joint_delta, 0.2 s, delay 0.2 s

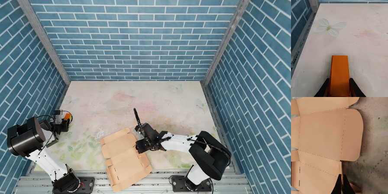R joints 49 89 39 -11 -17 26, 184 -19 34, 9 55 -83, 48 -75 -45, 2. L joints 37 110 34 41 33 20, 378 469 18, 87 -4 -49, -3 -100 2, 31. Camera -120 -49 889, 63 -2 -78, -1 -100 2

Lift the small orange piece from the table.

R461488490486480464499 L502433512413512510469
